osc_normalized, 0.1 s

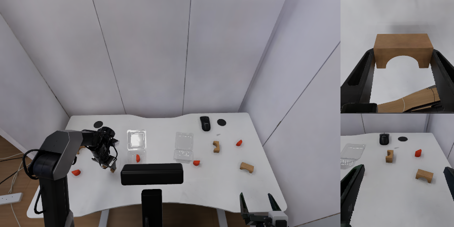R 130 -335 241, 100 -2 -9, -2 -100 -2, 92. L 324 270 74, 0 0 -100, -40 -92 0, 59. Camera -46 -36 891, 66 0 -75, 0 -100 0

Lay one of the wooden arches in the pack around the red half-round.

[0.000, 0.000, 0.000, 0.000, 0.000, 0.000, -1.00, 0.018, -0.050, 0.009, -0.003, -0.002, -0.121, -0.14]
